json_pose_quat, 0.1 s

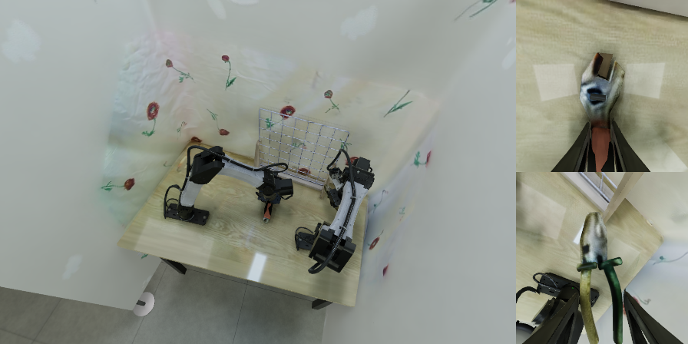R 136 -340 173, 21 -1 -98, 47 -88 11, 56. L 161 -57 27, 31 -3 -95, -1 -100 3, 26. Camera -369 -120 989, 57 13 -81, 23 -97 0
{"right": {"position": [0.136, -0.340, 0.173], "rotation": [0.033, 0.963, 0.247, 0.102], "gripper": 0.056}, "left": {"position": [0.161, -0.057, 0.027], "rotation": [0.017, 0.988, -0.002, 0.155], "gripper": 0.026}}

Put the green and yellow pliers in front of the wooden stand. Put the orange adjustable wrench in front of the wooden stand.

{"right": {"position": [0.139, -0.332, 0.172], "rotation": [0.050, 0.972, 0.206, 0.099], "gripper": 0.015}, "left": {"position": [0.164, -0.043, 0.011], "rotation": [-0.012, 0.986, 0.002, 0.165], "gripper": 0.050}}
